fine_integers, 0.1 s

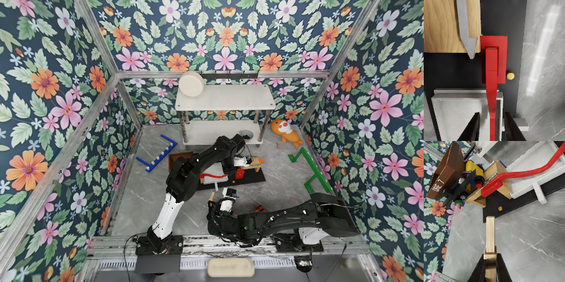R 138 80 144, 74 45 -49, 1 -74 -67, 11. L 326 -21 90, 2 -14 -99, -99 -12 0, 29. Camera -125 84 908, 63 -1 -78, -2 -100 0
13795,7968,14386,-22310,3748,-9959,1140,32610,-2083,8981,22791,-20144,1624,2858

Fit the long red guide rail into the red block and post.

13803,7982,14413,-22303,3755,-9957,0,32785,-2367,10552,22591,-19977,2183,3008
